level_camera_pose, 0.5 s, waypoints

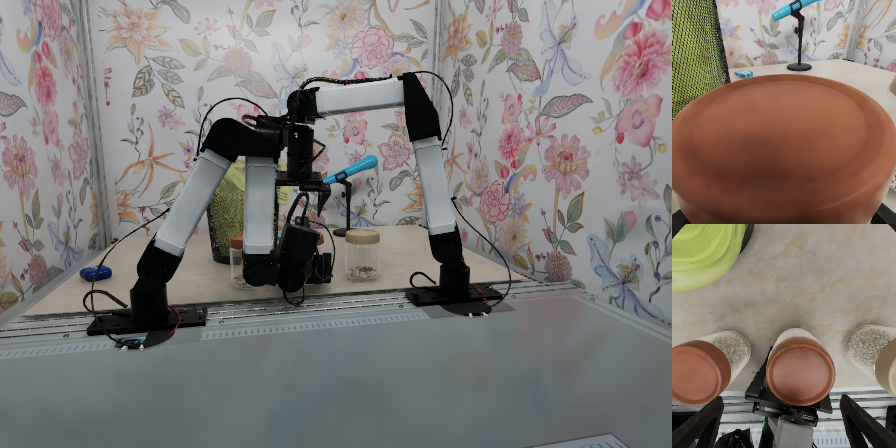R -89 160 982, -7 97 24, 99 4 14, 95. L -72 284 978, 9 12 99, 100 1 -9, 86. Camera 331, 0 19 98, 100 0 0
R478540495493597524599504514095 L482571494509512599600501491086

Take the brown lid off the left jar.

R484543495488599504598512488095 L482571494509512599600501491071
